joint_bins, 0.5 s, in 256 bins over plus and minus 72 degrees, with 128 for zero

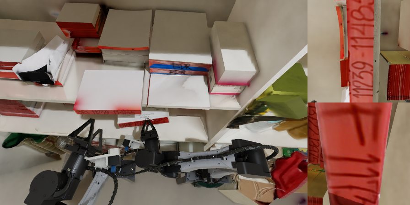R joints 90 79 40 16 79 -77, 163 66 238, 98 19 -8, 4 18 98, 35. L joints -19 8 69 -61 -5 90, 70 222 409, 97 -24 -1, -1 0 -100, 82. Camera -96 39 887, 48 1 -87, 5 -100 1

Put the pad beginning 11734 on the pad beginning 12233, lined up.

128 128 127 132 128 126 0 128 128 128 128 128 128 225
